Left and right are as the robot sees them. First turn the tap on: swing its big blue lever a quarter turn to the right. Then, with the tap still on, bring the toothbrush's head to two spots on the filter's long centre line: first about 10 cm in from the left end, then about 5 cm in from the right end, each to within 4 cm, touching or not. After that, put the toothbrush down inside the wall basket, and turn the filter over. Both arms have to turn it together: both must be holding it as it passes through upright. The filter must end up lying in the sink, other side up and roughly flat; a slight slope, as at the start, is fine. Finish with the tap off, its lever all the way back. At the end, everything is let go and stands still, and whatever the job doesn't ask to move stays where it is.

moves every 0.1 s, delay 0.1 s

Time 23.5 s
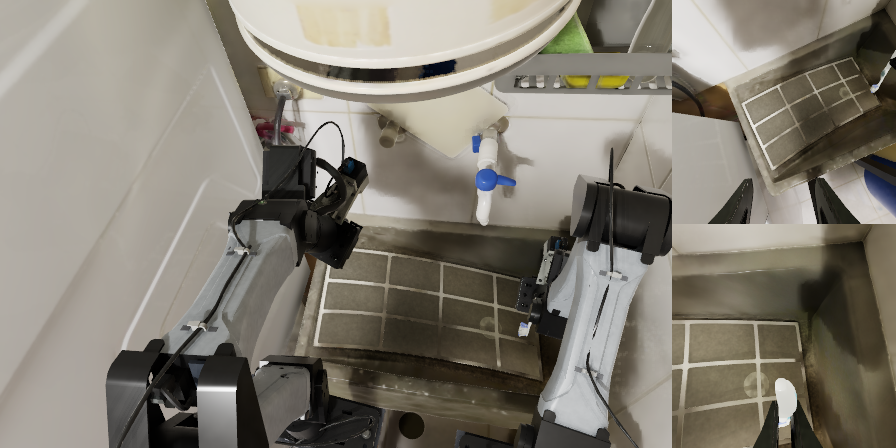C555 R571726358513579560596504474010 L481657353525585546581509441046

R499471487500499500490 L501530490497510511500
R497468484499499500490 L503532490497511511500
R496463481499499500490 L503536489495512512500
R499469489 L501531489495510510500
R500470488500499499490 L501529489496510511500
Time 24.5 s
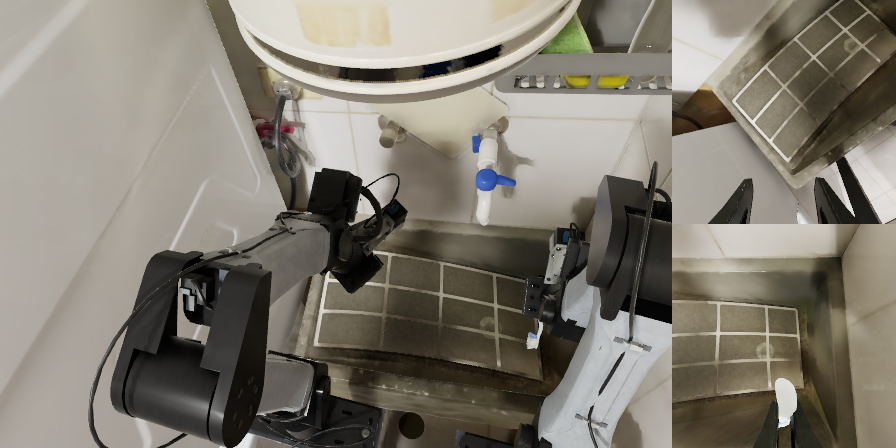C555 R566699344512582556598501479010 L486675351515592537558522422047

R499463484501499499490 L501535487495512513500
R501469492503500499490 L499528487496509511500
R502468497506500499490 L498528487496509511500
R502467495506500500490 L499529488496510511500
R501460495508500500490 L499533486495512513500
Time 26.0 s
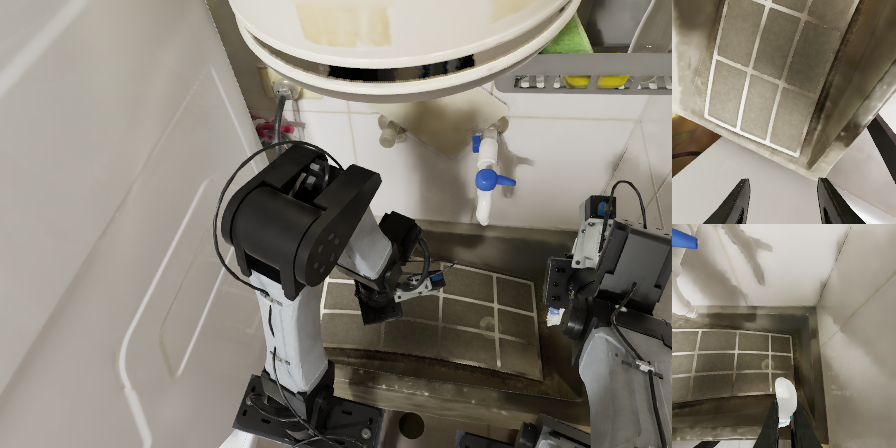C555 R564658336516568572598499479010 L491703345494597525515526405050

R504452507511500500490 L500515499500508508500
R504444508513500499490 L500518498499509508500
R505450509512500499490 L498515497499508507500
R505451507511500499490 L497514497499508508500
R504451505511500500490 L498515497499509508500
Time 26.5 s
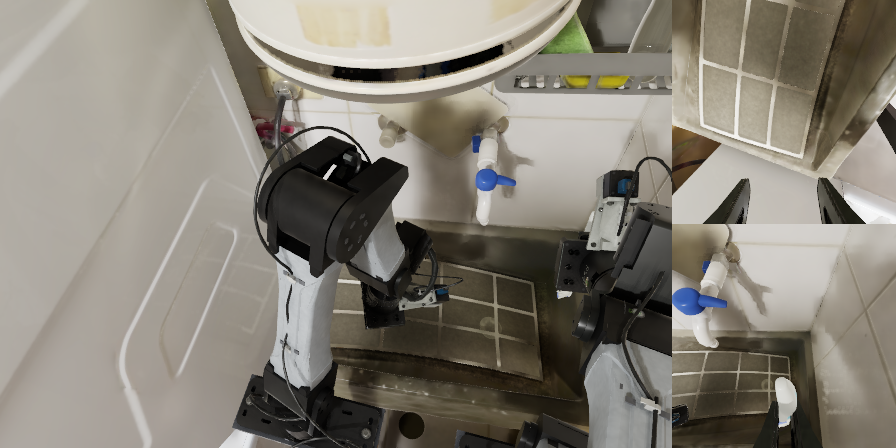C555 R565643336518559579598498480010 L491709345488596524504525403050

R504443505513500499490 L499518497499509509500
R504450506512500500490 L497514497499508508500
R504451507511500500490 L497514497499508508500
R504452508511500501490 L498515497499508507500
R504445509512500501490 L498518496499509508500
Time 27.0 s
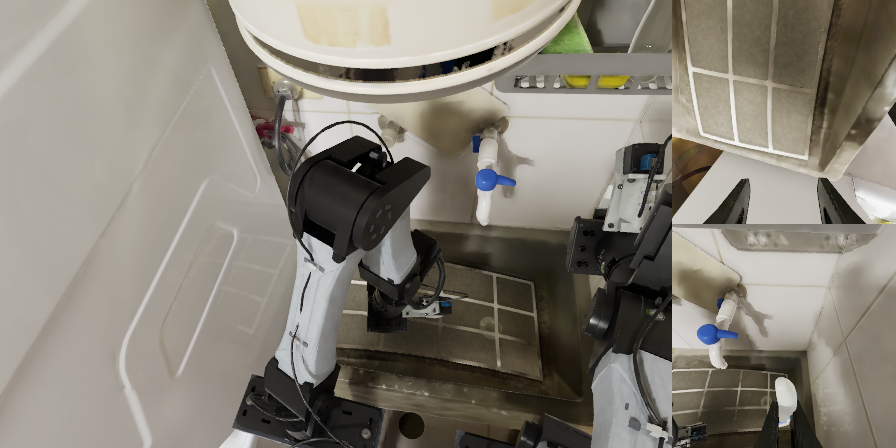C555 R565627337519549585598498480010 L492715345483596524493523403050

R504453507511500501490 L497514495499507507500
R504453509511500501490 L496512496499506506500
R504453512511500501490 L496511497500505505500
R505445515512500500490 L497513496500505505500
R504452513511500500490 L496510494499504505500
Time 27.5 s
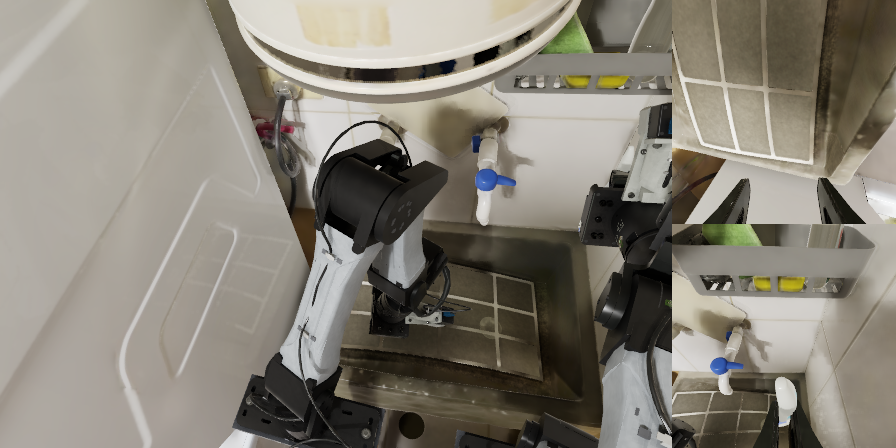C555 R566611339520537591598498479010 L492720345480595524485522403050

R505455514510500501490 L496509495499503504500
R505454515510500501490 L496508496500502503500
R505446518512500500490 L496510495500502503500
R503454515511499500490 L495508494499502503500
R503455515511499500490 L495508494
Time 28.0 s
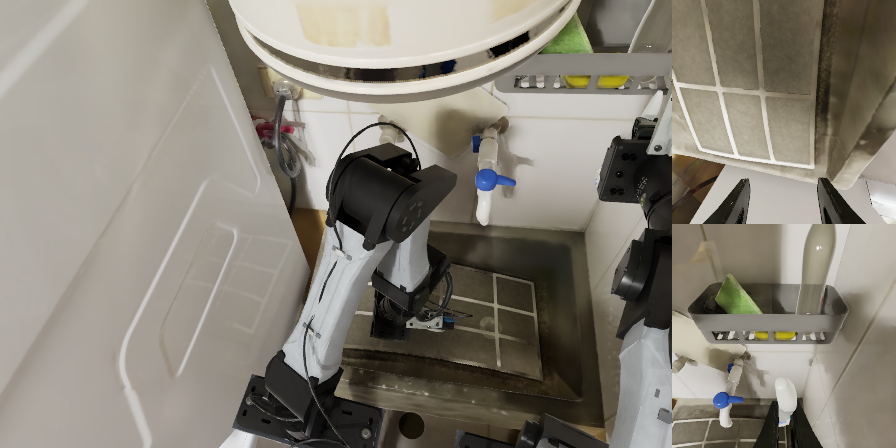C555 R568595343521526594598498478010 L493723345478594525483521404050

R503453515511500501490 L496508495
R503446517512499500490 L496510495
R503454514510500500490 L495508494
R503458513510500500490 L496508494
R504462513509500501490 L496507495
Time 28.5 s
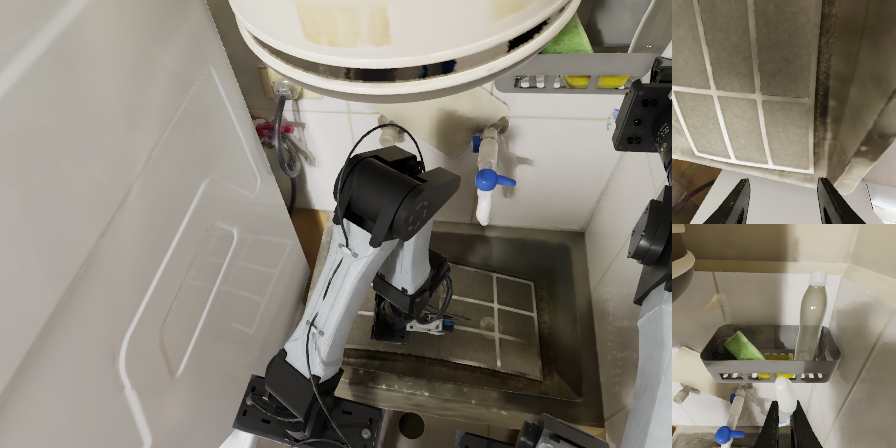C555 R569581348520515597598499480010 L493726345478594524483521404050

R505460512509500500490 L496507495
R504463510508501500490 L495506494
R503469510507500500490 L495506494
R504474509506501501490 L495505494
R504476508506501501490 L496504494
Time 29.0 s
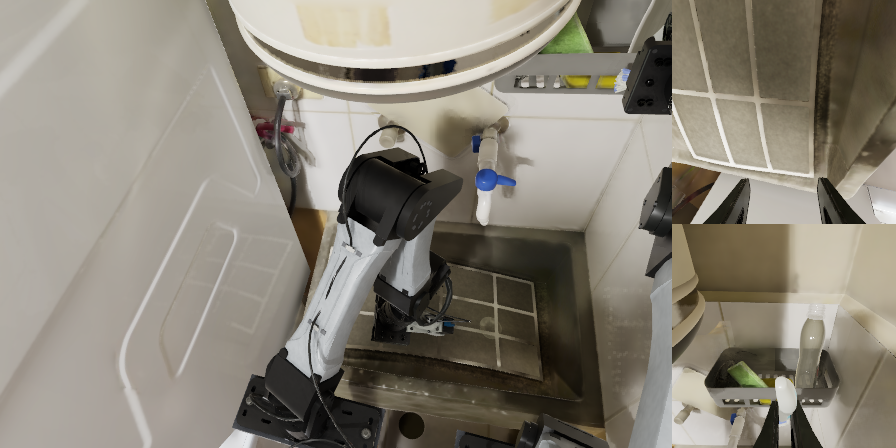C555 R569572351520508598598499480010 L493728345478594524483521404050

R504477507506501501490 L496504494
R504477506506501501490 L496504495
R504478507505501501490 L495504494
R504478507505501500490 L495504494
R504480507505500500490 L495504494
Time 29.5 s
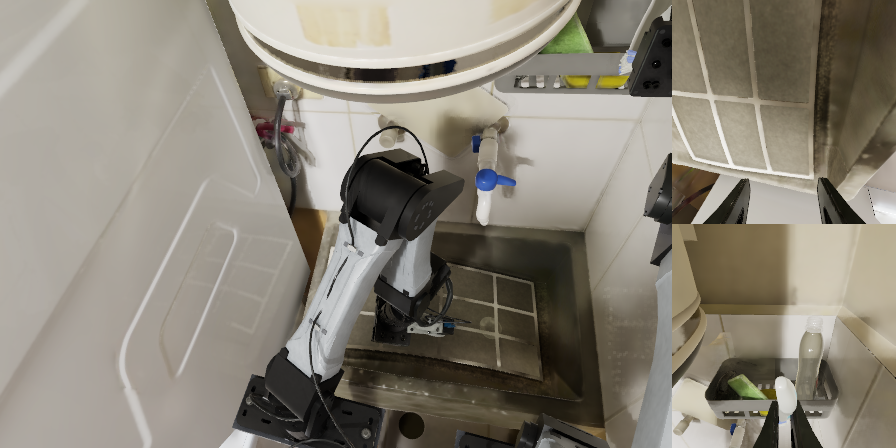C555 R570568352520505598598500480010 L493728345478594524482521404050

R503483505504500500490 L495503494
R503485505504500501490 L495503495
R503486504503500501490 L495502495
R503487504503500501490 L495502494
R503487504503500501490 L496502494
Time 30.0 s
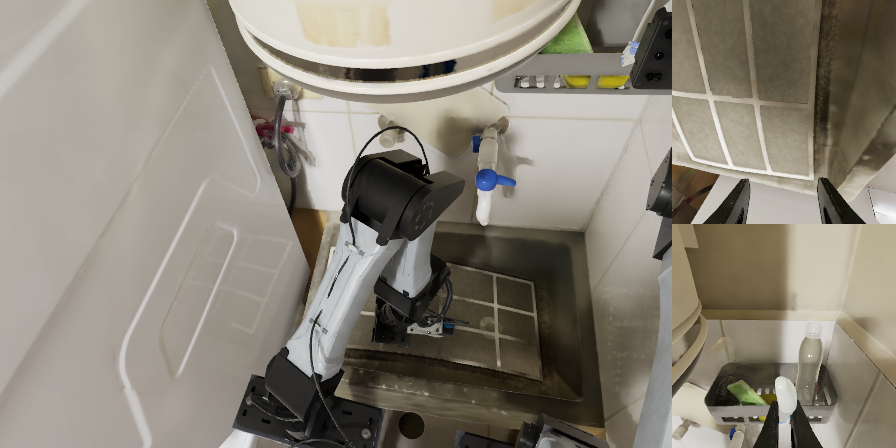C555 R570566353520504598598499480010 L493729345478594525482521404050

R503488504503500501490 L496501495
R502491503 L495501495
R501494502 L496500496
R501497501 L497500497
R501498501
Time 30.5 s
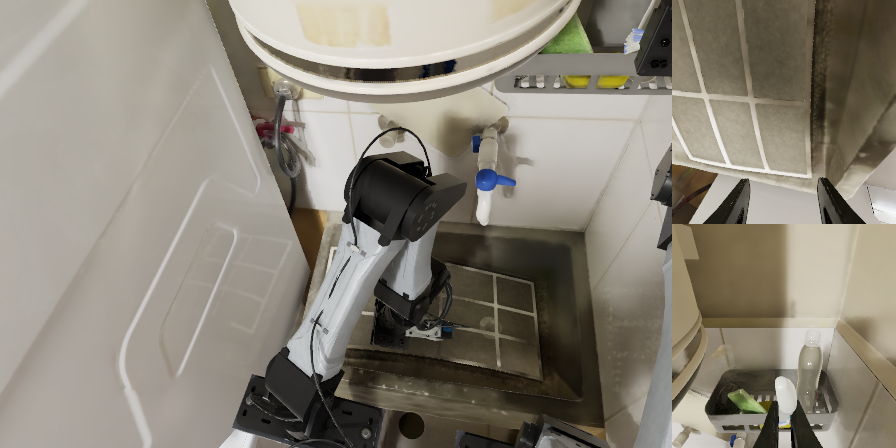C555 R570564354520502598598501480010 L492729344477594524481520404050

hold
hold
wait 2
R501500505
R501499511
R504500524499501502490
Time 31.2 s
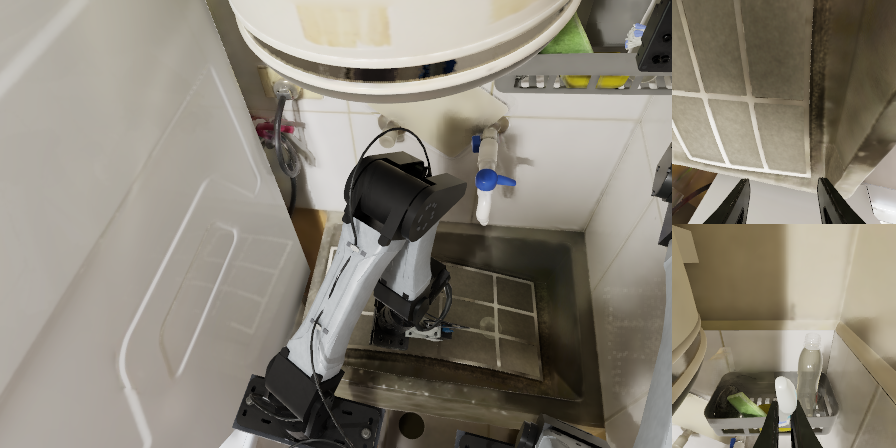C555 R571563355520501598598501480010 L492729344476594524481520404050

R505501534498501503490
R509505539498502507490
R511508539498504511490
R511512536498505516490
R511513534498506519490
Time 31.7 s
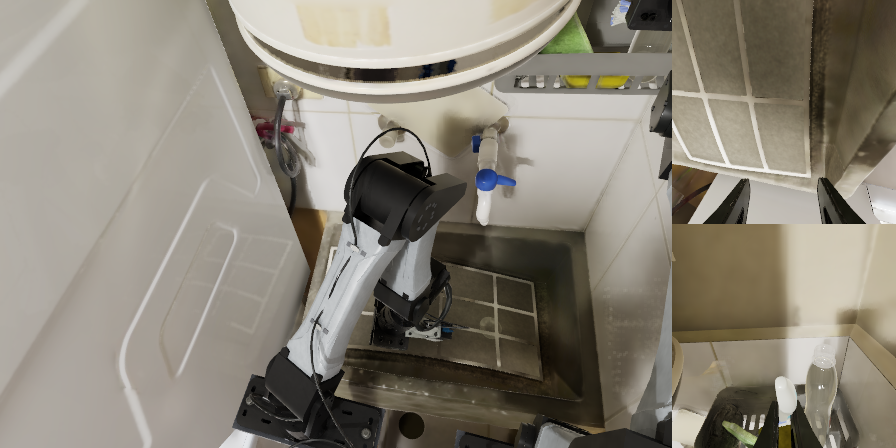C555 R573564370520505598598508480010 L492729344476594524481520404050

R511515530498507522490 L500504501
R510518528498508524490 L499508501
R507522522497509525490 L497516502
R506524518497510525490 L497522504
R505524514497511525490 L498527506
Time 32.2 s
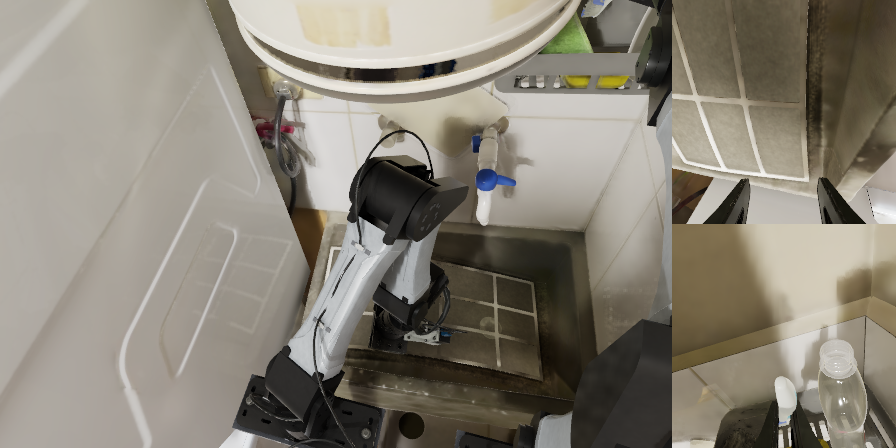C555 R576570382524513596591533473010 L491733343476594524480520404050

R505524513497511525490 L497529508
R504525512497512525490 L497530508
R504526511497512525490 L496529507
R502526508497513524490 L497526507
R502524505497514523490 L497523506
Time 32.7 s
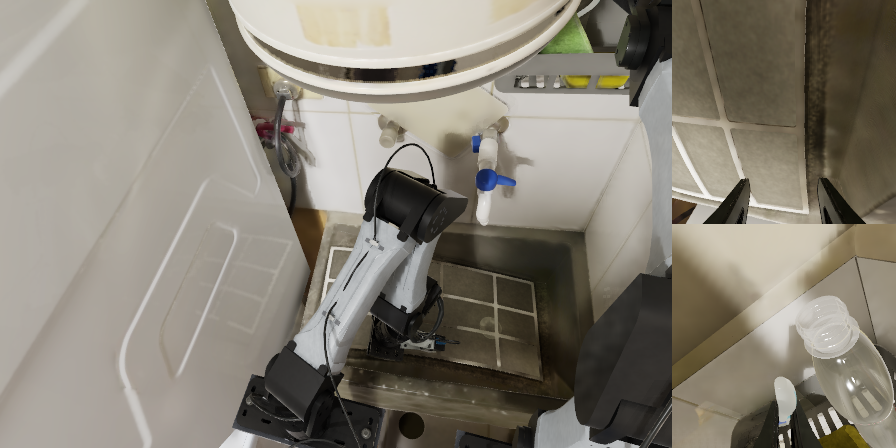C555 R577580387529526592572557461010 L489745343476594524480520404050

R501523503496514522490 L498518507
R501523502496515521490 L499514506
R501523501496515520490 L499512506
R500524501496515519490 L499512506
R501520501497513516490 L499512505
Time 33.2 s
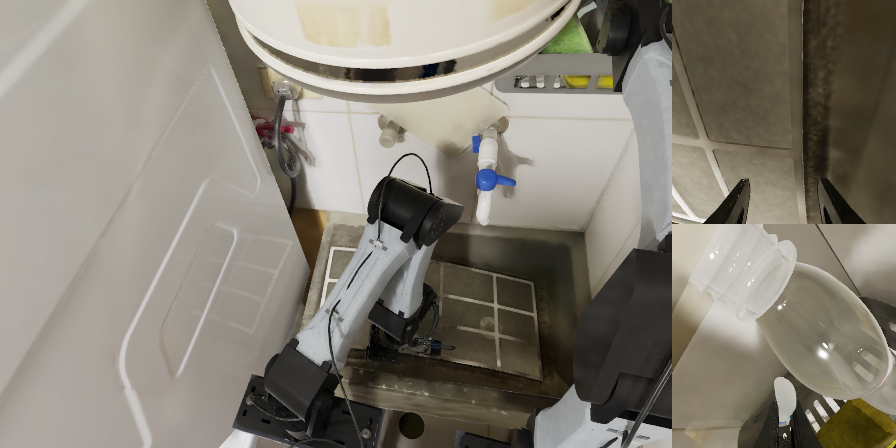C555 R576588388534539585547571448010 L487752344476594524480520404050

R501517500497511513490 L499511505
R502512499498508509514 L500509505
R501508499498506505500 L500507505
R501506499498504502514 L501504505
R500506499498502500500 L501502505
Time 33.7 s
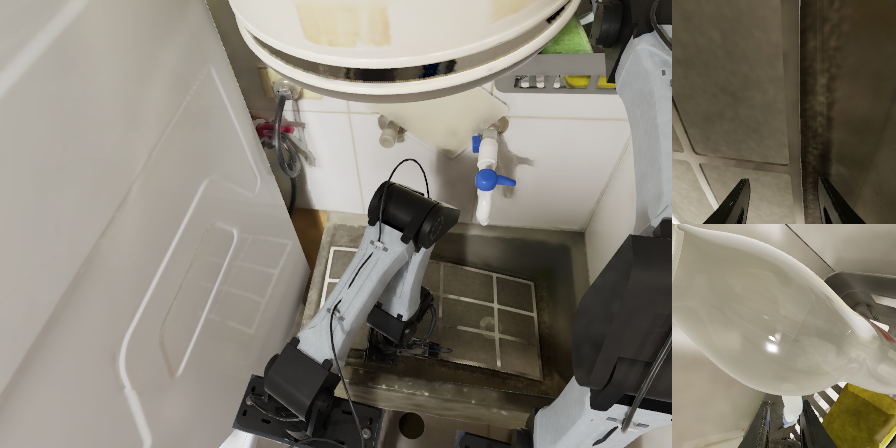C555 R577592389536545582531577444023 L486755344476594524480519404050

R500506496497501500507 L502502505
R499506493497501499505 L502502505
R498503489497501499505 L502502505
R498502485 L501501503
R498501484
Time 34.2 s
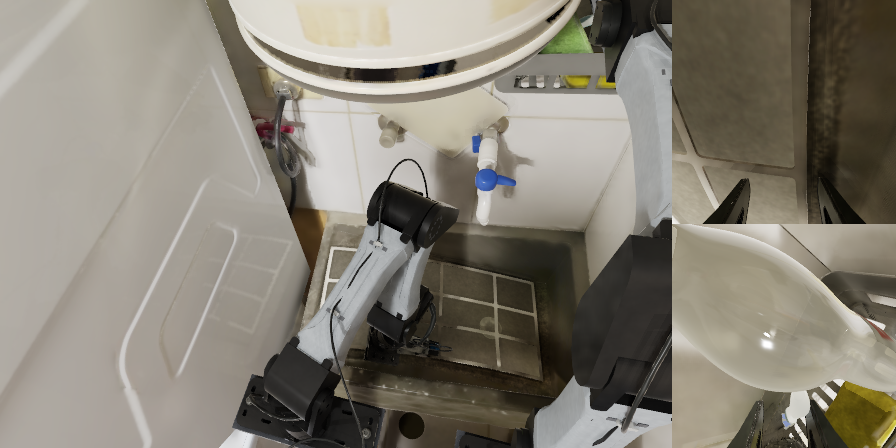C555 R577592388537546581530576443031 L487756345476594525480520404050

R497499482
R497500481
R498503481
R498504483
R498506484
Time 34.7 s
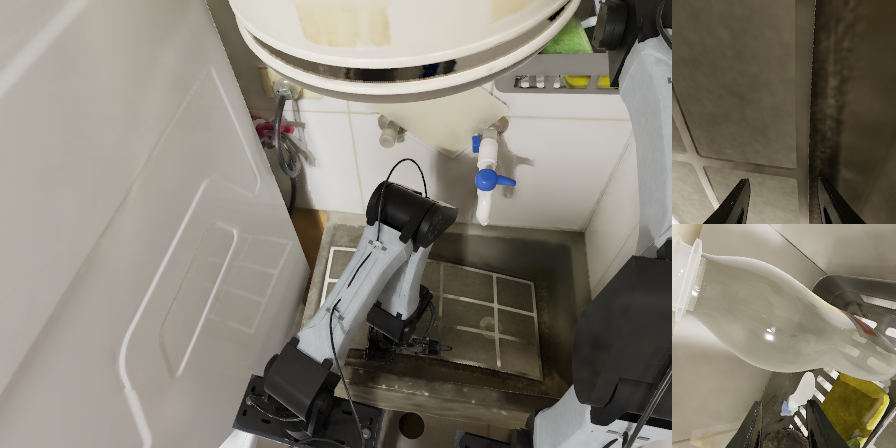C555 R576590385537545581530577443032 L487756345476594525481520404050

R499506484
R499507486
R500507488
R500508490
R500509490497501500500
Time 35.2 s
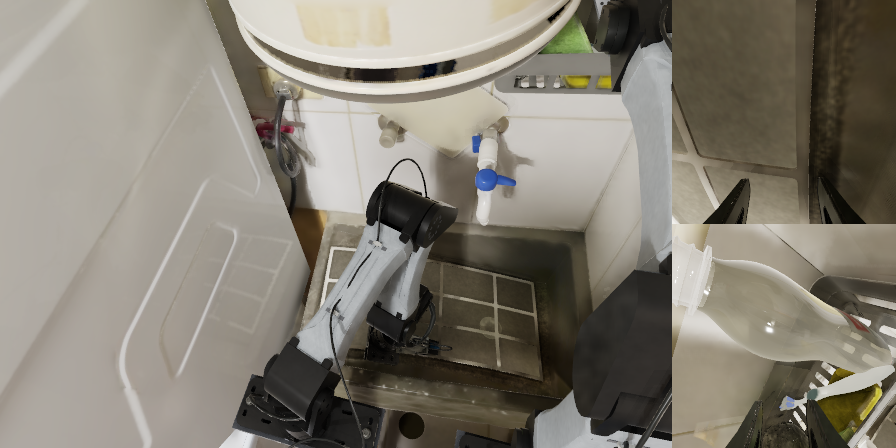C555 R576589383537545581530577444032 L487756345476594525481520404050

R500508490497501500500
R500508490497501500500
R501504493
R501502495
R501502497
R501502499
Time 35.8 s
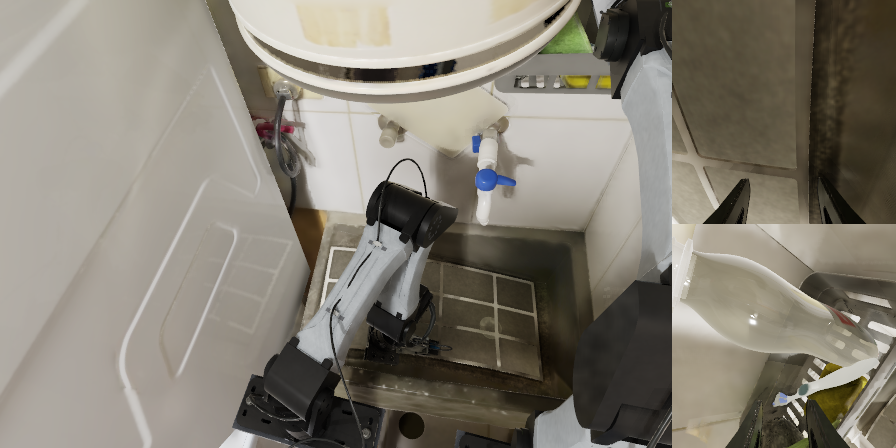C555 R575590381537547580530576442032 L487756345476594525481520404050

hold
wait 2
R498500494499498498500 L500500502501501500500
R497499488498496495500 L501499505502501499500
R493496475496492491500 L501499509504502499500
R490492465496488487500 L501498512505503500500
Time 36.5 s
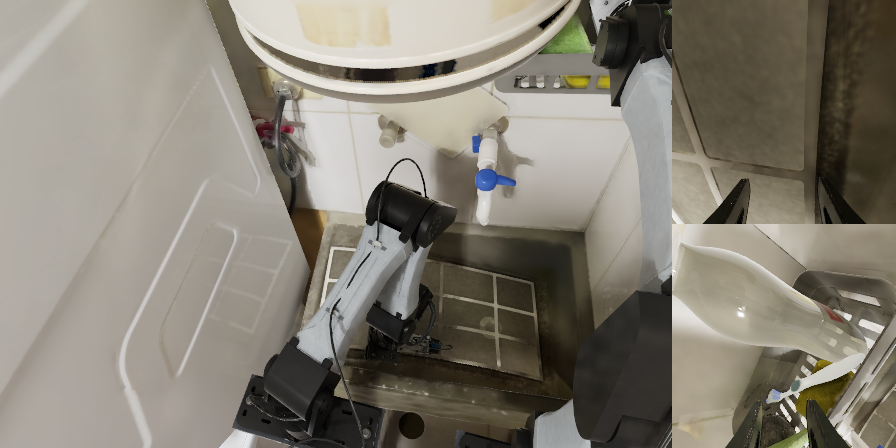C555 R575592378537548579532574440032 L487756347478594527480523405050

R491491471497489489500 L500499508504503501500
R492497471496487487500 L500498510505504501500
R491508470493485485500 L500498515507504501500
R493512479493487488500 L498497512506503502500
R492515482494486487500 L498497512506503503500
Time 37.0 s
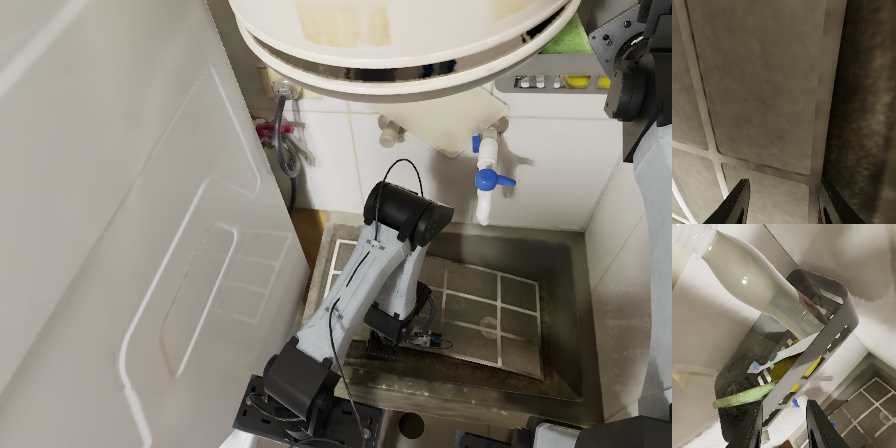C555 R571591363535547581551563441032 L489755352483592535478531407050

R492524482494484485500 L499497515507504502500
R494521487495487488500 L499497513506503502500
R493520486495485487500 L500496516506503502500
R493522485495484485500 L501495518507502501500
R494519488496486488500 L501495518507501501500
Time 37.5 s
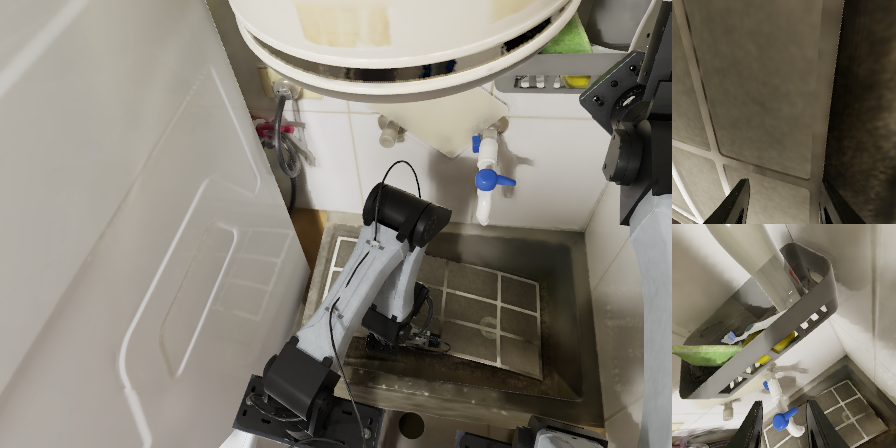C555 R569600355531549581568549445032 L489756354484591538473533410050

R493520487496485487500 L502494518508500501500
R492523485495484485500 L502493518508500501500
R493520487495486488500 L502493518508499500500
R493521489496485487500 L503488518509500500500
R493526489495483486500 L503484517511501500500
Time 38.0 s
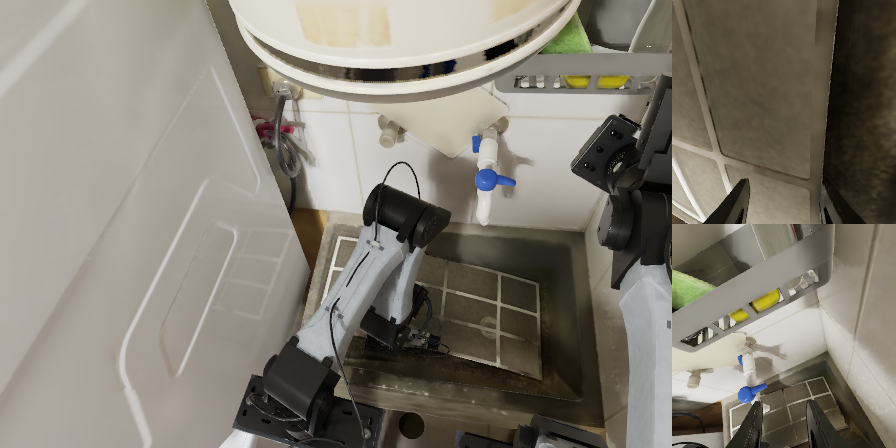C555 R567610347527551582582532453032 L489755354485590540471535411050

R493523492495486489500 L505485515510501500500
R494525496495484489506 L508481512510502499496
R495529498494482488506 L508476512511503499500
R495526499494485490500 L508478512510503500500
R494528501494483490500 L510475512511503500493
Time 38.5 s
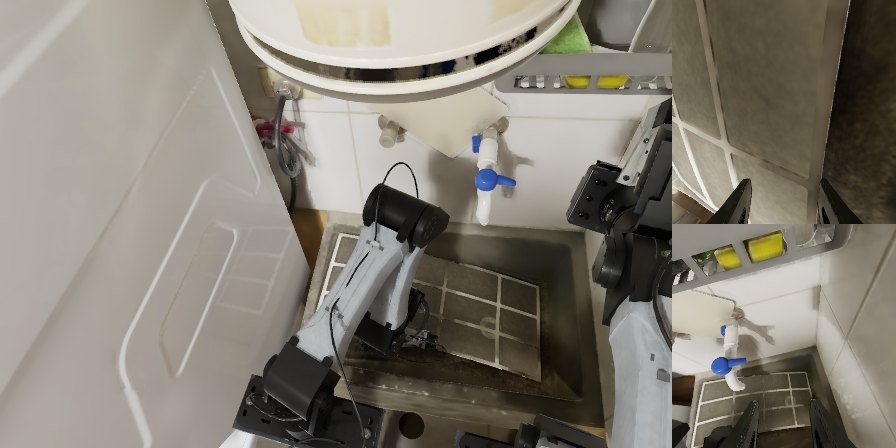C555 R566622342522556580592516464037 L488752355487587548471543414048

R495531501494481489500 L513469514513504498493
R495528501494484491500 L513471515512503498500
R494531501494483490505 L514470516511503499493
R495534501494482489505 L514467517512503499494
R496531500493485492500 L515469518511502498500
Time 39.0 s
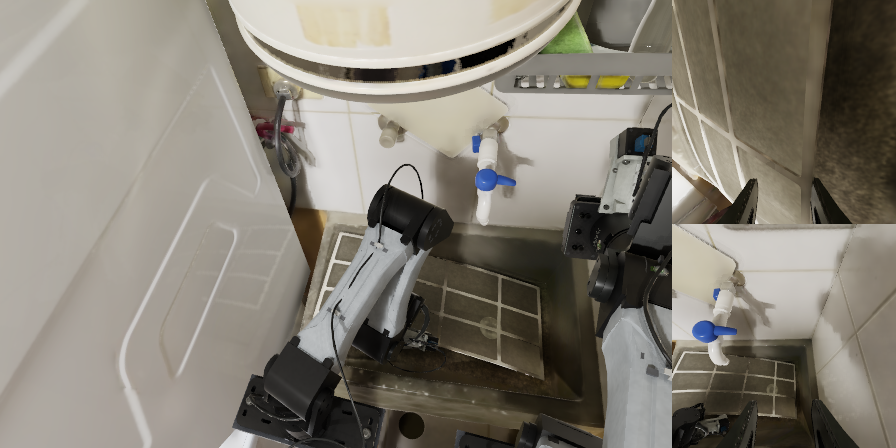C555 R565633340516560578598500480041 L489746354490583555467549419037

R496534500492484492500 L515469519511502498493
R496535501493482490500 L515468520511501498493
R496531500494485492500 L516470520511501498500
R495534498493483492505 L517468522511501497491
R496534499493482490505 L517466522511501497491
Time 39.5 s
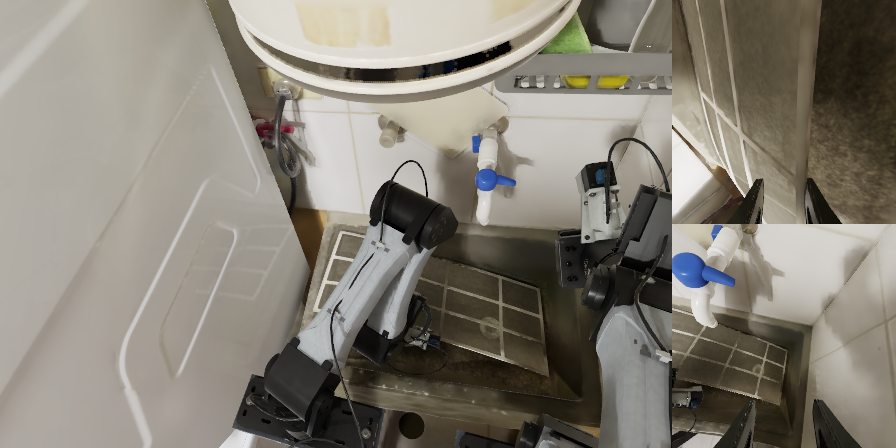C555 R565647339511567573599486498043 L490741354491580559466553423028

R496530500494485492500 L517468522511501497495
R495534499493483492500 L516467521511501497488
R496536501493482491500 L512467517509501498488
R495530500493485494500 L509472512506500499493
R495530501493483494500 L507472513505500499492
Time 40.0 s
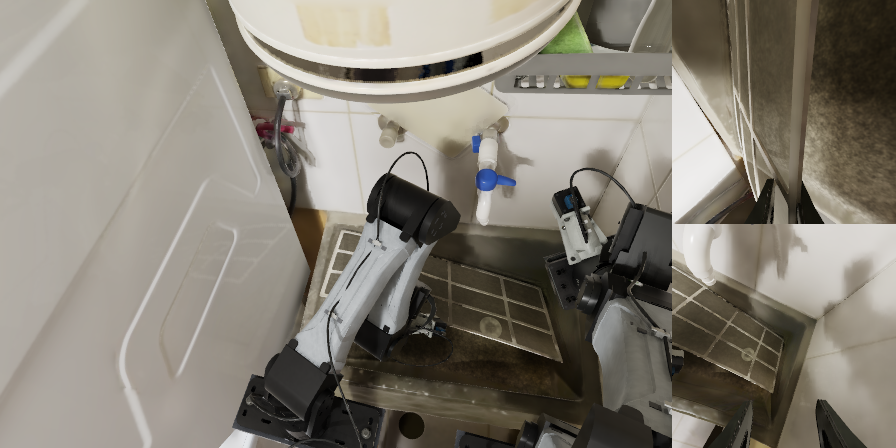C555 R564661338507574567595475518046 L494732360495575566467561428015

R497528506494480493500 L505470514504500499493
R496535508491477494500 L503465515502499499493
R496536510490475494500 L500466512499499499495
R498530515492474494500 L499466511496498499491
R501523522495473493500 L498467508494497500493
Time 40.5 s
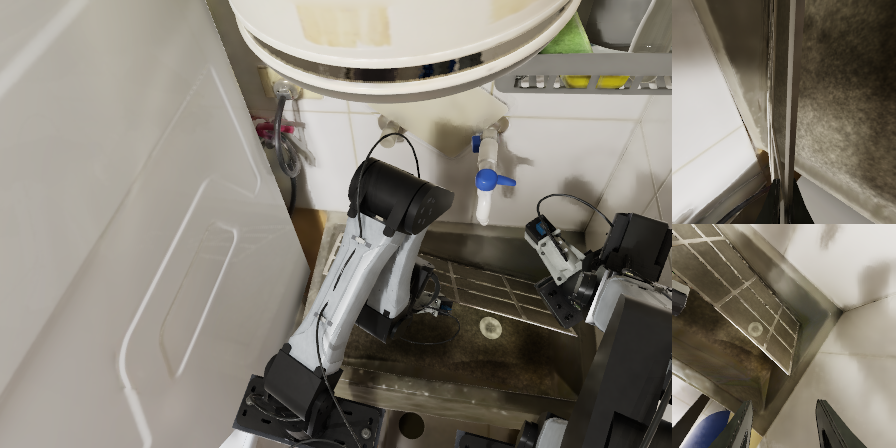C555 R563677336498584554586474544046 L497720366497573569470565430006

R501521525497472493500 L499469508492497500495
R500523524496472494500 L499473507491496500500
R499525523495472494500 L499479506493496500500
R498526523495472494500 L500483505496497499500
R497527520494473494500 L500489503498497499497
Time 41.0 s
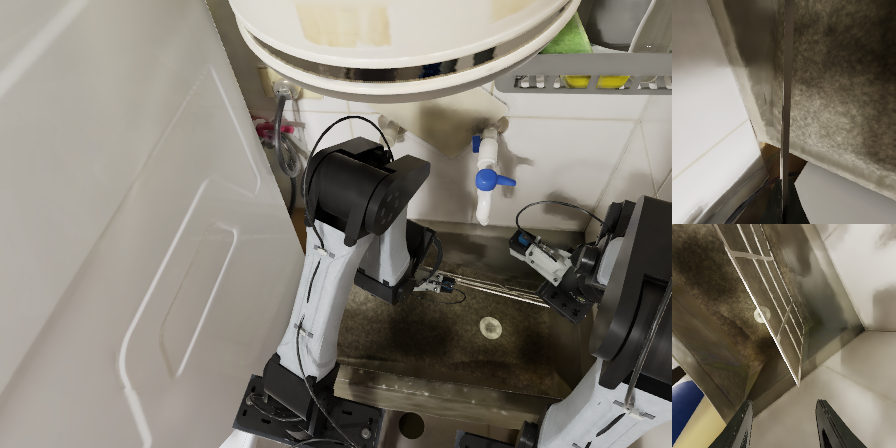C555 R564688341491591541566475571046 L498711369493580560470555422003

R498526517494476495500 L499491502
R499520515496481496500 L500492502
R500517514497484496500 L499492502
R499515513497486497500 L499492502
R499515512497487498500 L499492502
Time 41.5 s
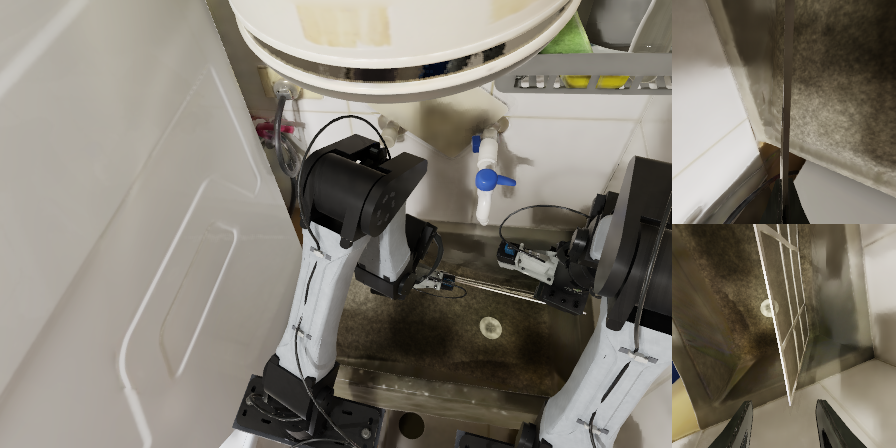C555 R565697345488595530545478587046 L497710369493581558471554421003

R499514511497489498500 L500494502
R499512510498491499500 L500495502
R498509509499493500500 L501496502
R498510509498493500500 L501496502
R497511509498493500500 L501497502
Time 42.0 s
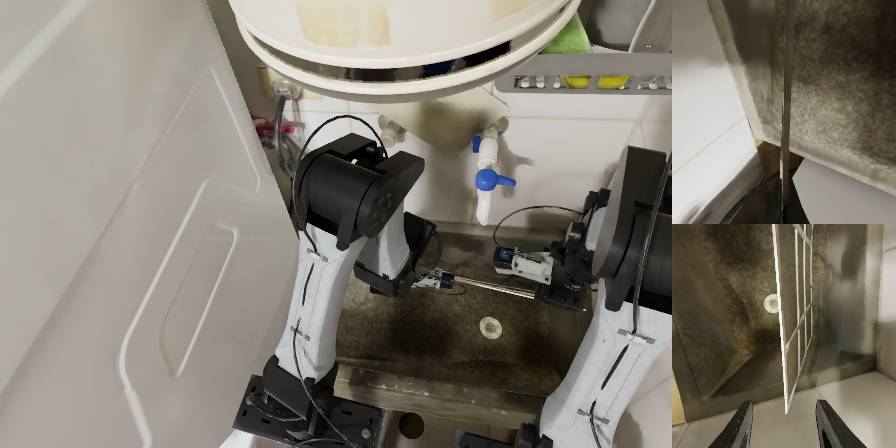C555 R565701346488596525534480592046 L497709369492582557472553420003

R497511509498493500500 L501498501
R497509508499495501500
R497506507500496501500
R497505507
R497504507
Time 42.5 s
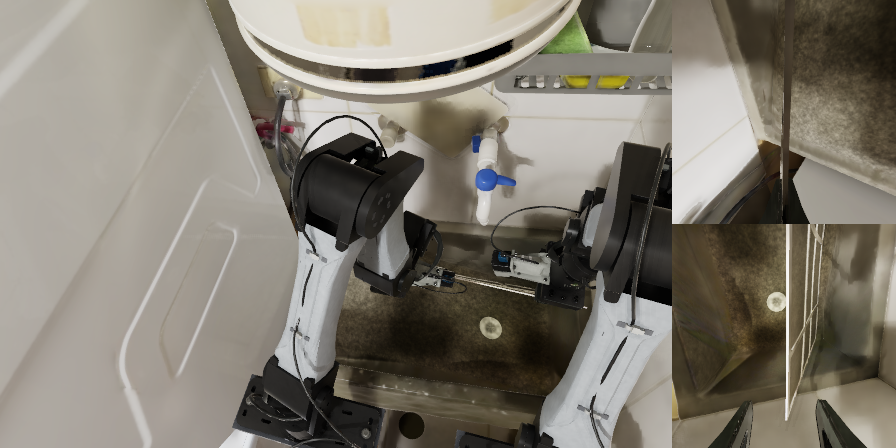C555 R565703347489597522529482594046 L497708370493581558473554420003

R497504507
R497503506
R497502504
R497501502
R497500502
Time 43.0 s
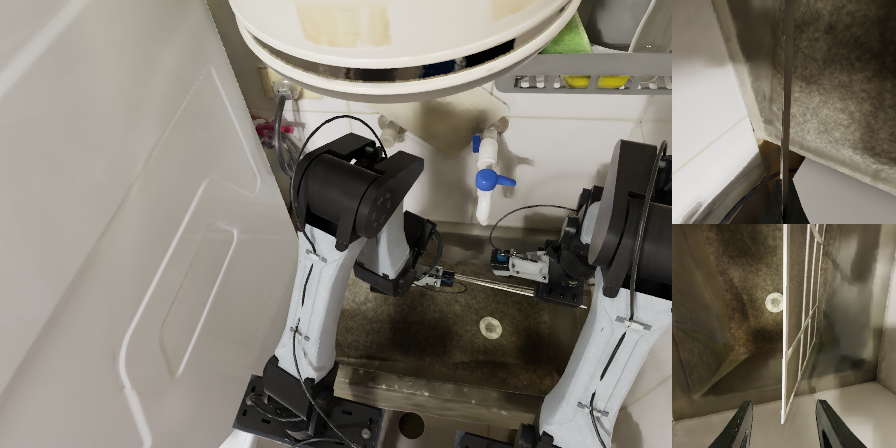C555 R565704348488597522528482594046 L497708370492581558473554420003

R498500501
hold
hold
hold
hold
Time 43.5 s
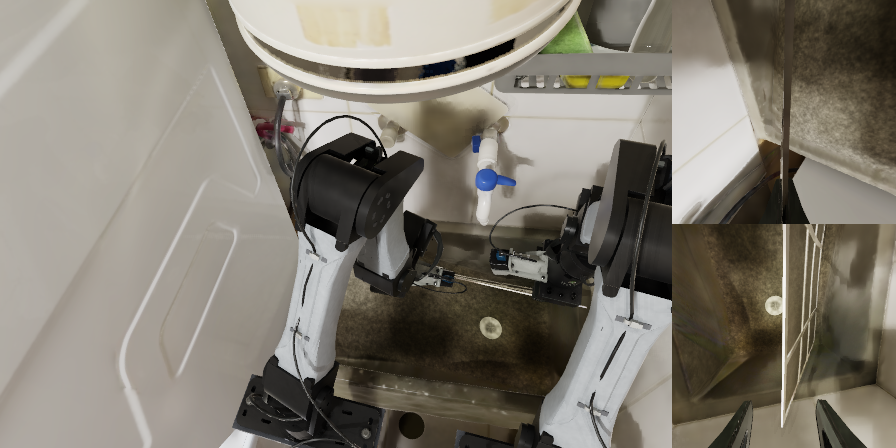C555 R564704349487597522528482594046 L497708370492581558473554420003

hold
R499502500502501499500
R498503500504502499500
R494507496509503499506
R489512489512504499506
R486513485514505500505
R485512486514506500500
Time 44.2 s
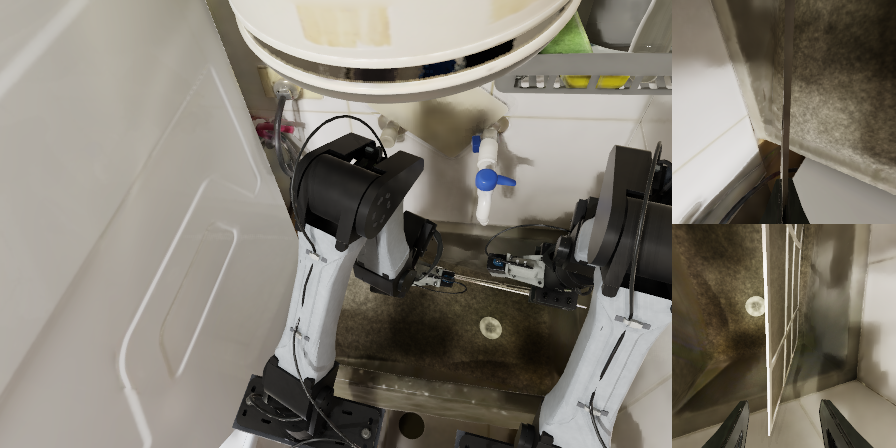C555 R564706351492592538527466590052 L497708370492581558473554420003

R485515487512506502500
R485520487508506503500
R488524490503505503500
R490523495500504503500
R494515496498503503500
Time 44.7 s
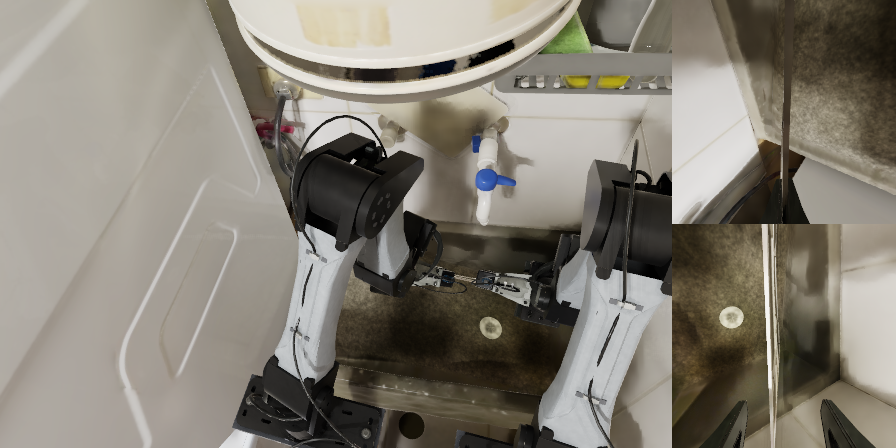C555 R560712352495583555530449581053 L497708370492581558473554420003

R497512500499503502493
R501508507501503500493
R501509508
R501507506
R502506506
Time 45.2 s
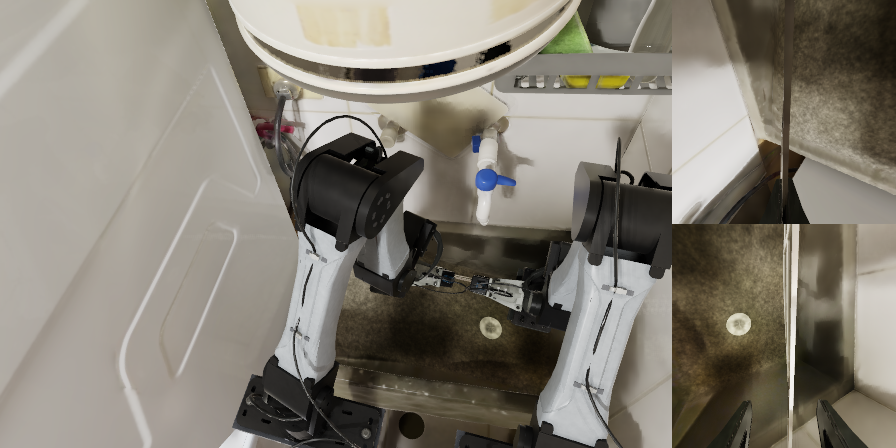C555 R558718352493584553531451581047 L497708370492581558473554420003

R503505506501503499500
R503506505500503499500
R503506504500503499495
R503504504500503499484
R503503502500503499486
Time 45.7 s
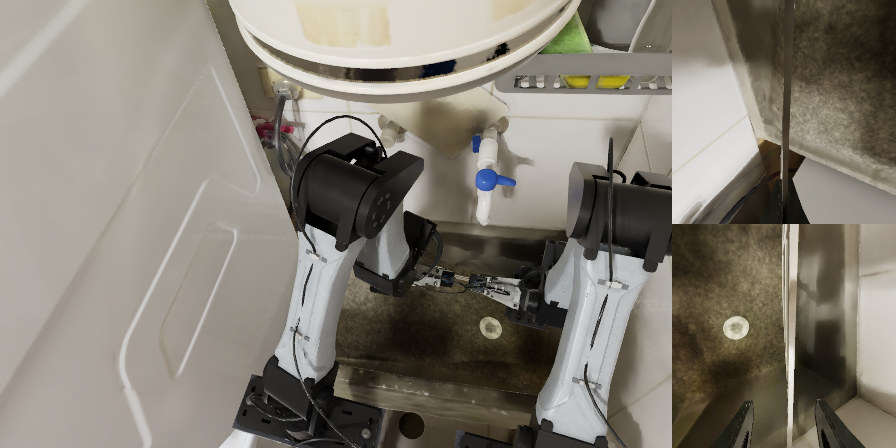C555 R558720354493584554531451581041 L497708370492581558473554420003

R504501501500503499476
R504500500500503499481
R504499500500503499491
R504499500500503499500
R504499500500503499500
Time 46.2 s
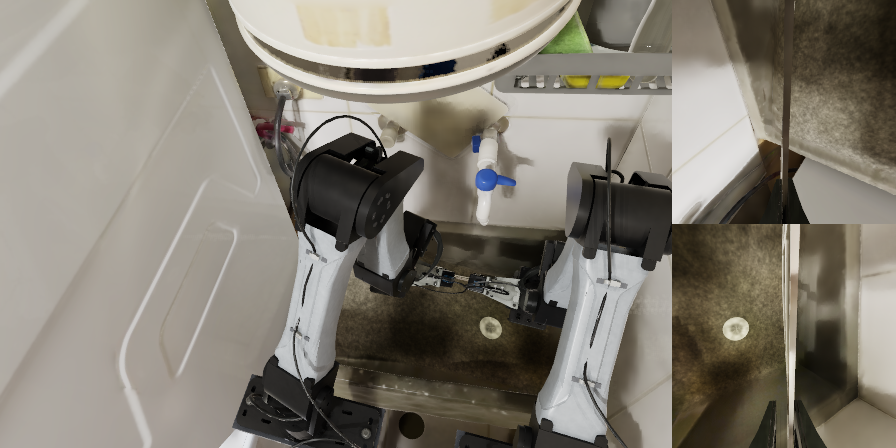C555 R558721355493584554532451581013 L497708370492581558473554420003

R504499500500503499500
R503499500500502499492
R502499500500501499492
hold
hold
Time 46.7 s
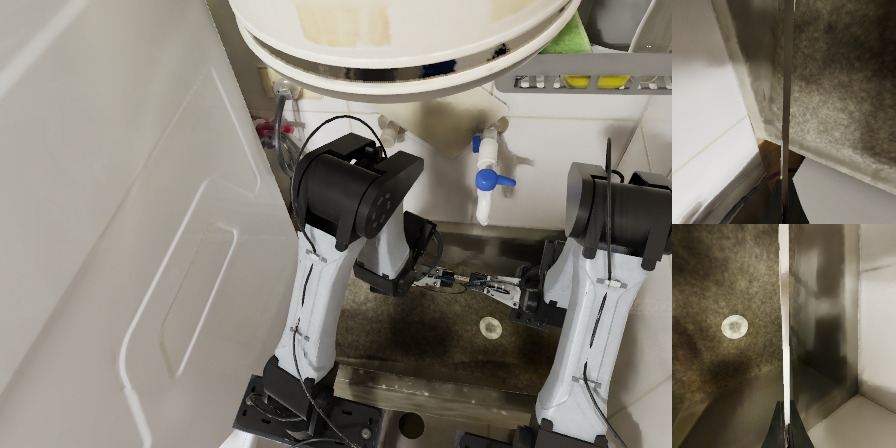C555 R559721355494584554533451581003 L497708370492581558472554420003

hold
hold
R500499500500500499496
hold
hold
hold
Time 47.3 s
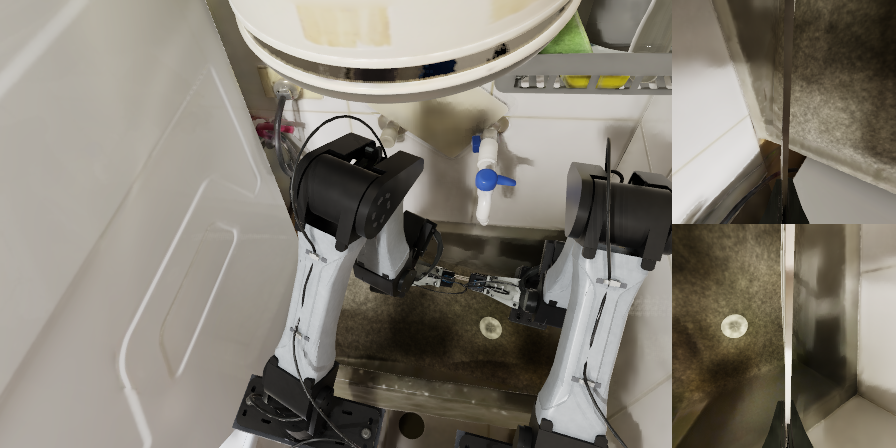C555 R559721355495584554532451581003 L497708370492581558472554421003

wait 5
R501496499 L500497499
R501493499499500501498 L500494498498499500497
R502484499496499502498 L501485497496498500497
R504476501495498502498 L503478497494497500497
R505470506493497502498 L502472499492495501497
R505469510493495503498 L502471501491494501497
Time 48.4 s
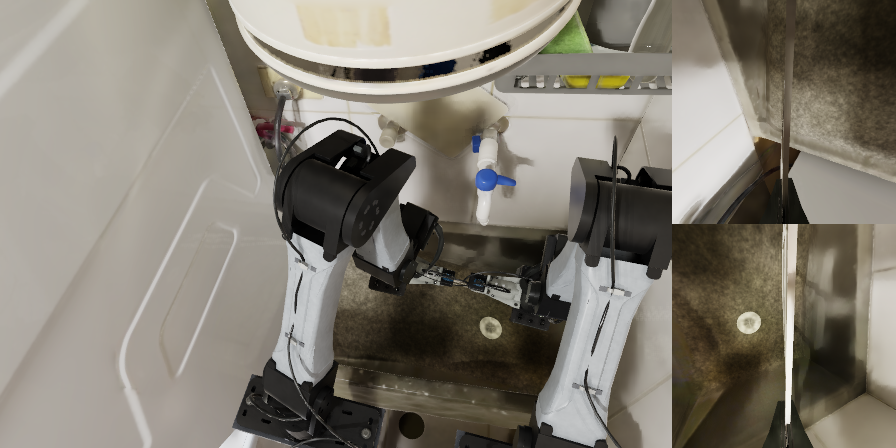C555 R557718351492589545532460586003 L496704367489586550471546416003

R506469515492494502498 L504472505490493501497
R506470517491494502498 L505474507489493500497
R506474516489494502498 L506479507488493500497
R507476516489494502498 L505483506487492499497
R506480515488494502498 L503487504486492499497
